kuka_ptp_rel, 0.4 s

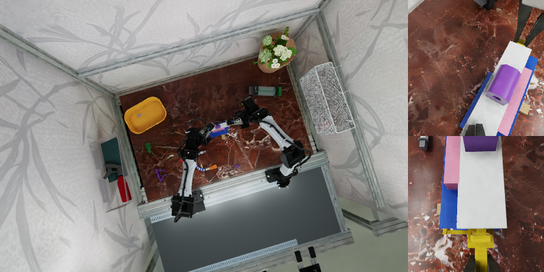R joints 17 114 89 -51 -36 -68, 375 -85 112, 0 61 -79, 100 0 0, 10. L joints -23 95 63 -14 29 26, 374 62 159, 39 -67 -63, -87 -49 -1, 0. Camera 285 116 1378, 5 -1 -100, -27 -96 0

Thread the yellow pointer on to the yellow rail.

R: PTP_REL {A1 0.04, A2 0.13, A3 0.25, A4 -0.27, A5 0.17, A6 -0.01}
R: GRIP(3.9)
